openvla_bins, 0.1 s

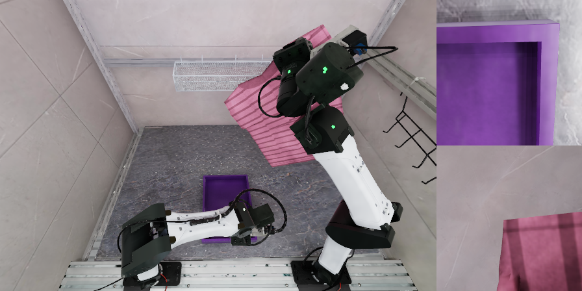R 189 -235 408, 27 -86 43, 62 50 60, 11. L 85 333 678, 10 54 84, -3 84 -54, 40. Camera 801, 0 -64 -77

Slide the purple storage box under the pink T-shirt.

128 128 128 128 128 128 0 137 123 133 141 136 125 110
